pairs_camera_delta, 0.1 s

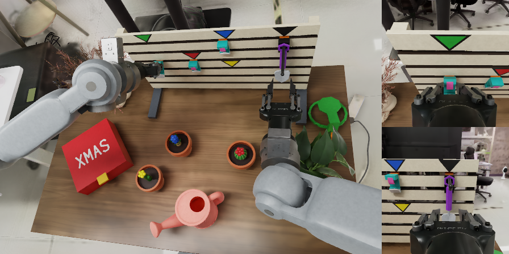R 225 -113 702, 21 -80 56, 95 5 -30, 39. L -100 -183 844, 31 -32 90, 95 5 -31, 26. Camera 857, -26 -38 -89

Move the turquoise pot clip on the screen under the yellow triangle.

R: rotation rx=+0.0 ry=+0.0 rz=-0.1 grip=+1 | L: position x=-4 y=-4 z=-1 rotation rx=-4.8 ry=-1.0 rz=+1.3 grip=-26
